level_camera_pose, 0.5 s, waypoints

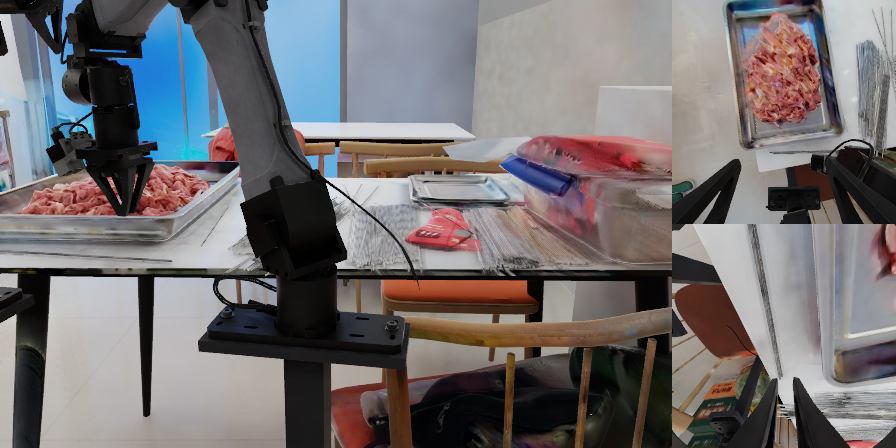R -306 185 790, 1 100 0, 28 0 96, 18. L -471 -43 898, 11 88 46, 98 -1 -20, 92. Camera 262, 0 26 97, 100 0 0
R424546448501600500528500596018 L382489474511588546598499480092

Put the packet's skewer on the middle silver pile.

R475541466500600501581500559017
